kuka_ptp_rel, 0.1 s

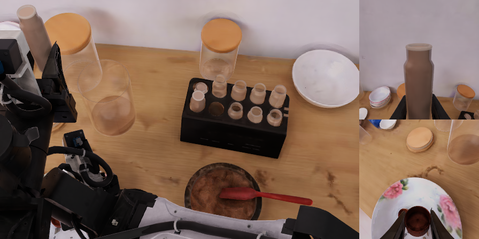R joints 60 113 80 -18 21 41, 308 183 112, 61 35 -71, 28 -94 -22, 31. L joints -7 67 49 19 3 -2, 409 175 356, 99 -17 3, -17 -99 3, 29. Camera 41 42 799, 48 -7 -88, -14 -99 0

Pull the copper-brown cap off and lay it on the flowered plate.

R: PTP_REL {A1 0.97, A2 0.58, A3 -0.18, A4 0.70, A5 1.29, A6 -1.11}
R: GRIP(14.2)
L: PTP_REL {A1 0.23, A2 0.18, A3 -0.18, A4 0.09, A5 0.42, A6 0.04}
L: GRIP(13.8)
